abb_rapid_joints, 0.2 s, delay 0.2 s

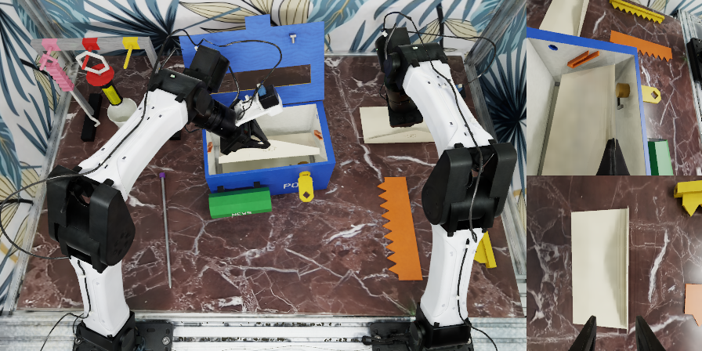R joints 6 130 120 -72 23 96, 474 -314 116, 14 -38 -91, -99 -2 -15, 38. L joints -23 119 106 -59 46 47, 372 13 179, -11 -74 -67, -96 -9 26, 1. Camera 3 1 867, 40 2 -92, 0 -100 -2
T_ROB_R: MoveAbsJ [6.3,129.9,119.6,-72.5,23.4,95.9], vmax, fine, tool0;
T_ROB_R: g_MoveTo 37.9;
T_ROB_L: MoveAbsJ [-23.3,118.7,105.7,-58.9,45.7,46.7], vmax, fine, tool0;
T_ROB_L: g_MoveTo 0.9;

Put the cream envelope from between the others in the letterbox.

T_ROB_R: MoveAbsJ [6.4,130.8,120.1,-74.4,24.8,96.0], vmax, fine, tool0;
T_ROB_R: g_MoveTo 36.9;
T_ROB_L: MoveAbsJ [-22.4,121.9,99.5,-53.4,47.9,46.2], vmax, fine, tool0;
T_ROB_L: g_MoveTo 0.0;
